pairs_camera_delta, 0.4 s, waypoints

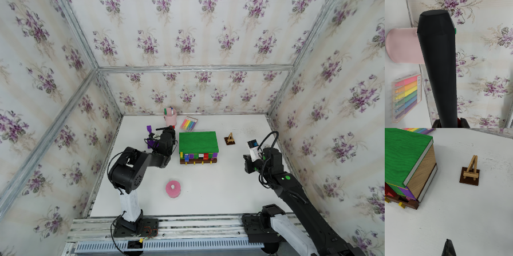R 268 148 800, -30 -19 94, 93 -28 24, 0. L -130 2 954, 1 -66 75, 1 -75 -66, 19. Camera 884, 0 -64 -77

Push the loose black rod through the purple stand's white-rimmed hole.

R: position x=+0 y=+0 z=+0 rotation rx=+0.0 ry=+0.1 rz=+0.1 | L: position x=-12 y=-13 z=+8 rotation rx=+0.3 ry=-0.2 rz=+0.2 grip=-19
